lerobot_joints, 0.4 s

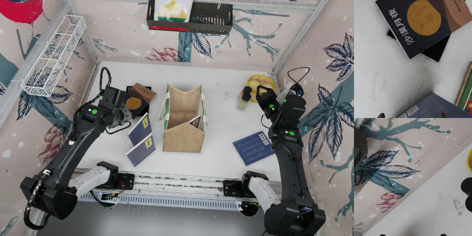R joints -10 52 45 -7 -16 46, 342 -318 290, 96 12 -25, -11 -65 -75, 44. L joints -18 57 58 -61 -10 -46, 241 263 195, 51 3 -86, 46 -86 24, 45. Camera -147 23 889, 49 0 -87, 5 -100 3
{"right_j1.pos": -9.6, "right_j2.pos": 51.9, "right_j3.pos": 44.8, "right_j4.pos": -7.3, "right_j5.pos": -16.3, "right_j6.pos": 45.9, "right_grip.pos": 47, "left_j1.pos": -18.2, "left_j2.pos": 57.1, "left_j3.pos": 57.8, "left_j4.pos": -60.6, "left_j5.pos": -10.4, "left_j6.pos": -46.0, "left_grip.pos": 49}

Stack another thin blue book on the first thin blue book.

{"right_j1.pos": -11.7, "right_j2.pos": 52.5, "right_j3.pos": 46.0, "right_j4.pos": -1.4, "right_j5.pos": -20.2, "right_j6.pos": 44.7, "right_grip.pos": 47, "left_j1.pos": -30.7, "left_j2.pos": 54.9, "left_j3.pos": 67.6, "left_j4.pos": -82.2, "left_j5.pos": -6.6, "left_j6.pos": -26.9, "left_grip.pos": 40}
